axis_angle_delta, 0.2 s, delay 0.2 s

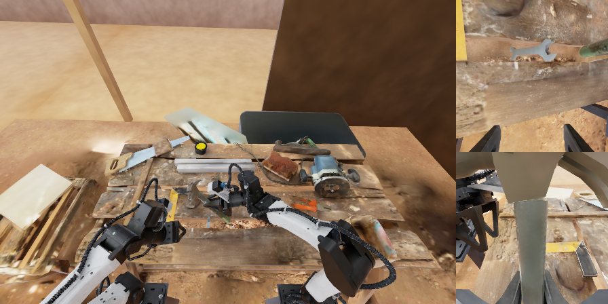R 270 67 211, 0 96 -29, 100 -1 -3, 20. L 180 175 150, 32 -40 -86, 0 -90 43, 59. Camera -42 4 869, 65 -2 -76, 0 -100 3

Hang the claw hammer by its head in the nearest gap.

right position: -0.1 -1.0 -1.7; rotation: 0.60 0.12 0.79 2.0; gripper: 0.0
left rotation: -0.50 -0.85 -0.14 0.1; gripper: 5.8
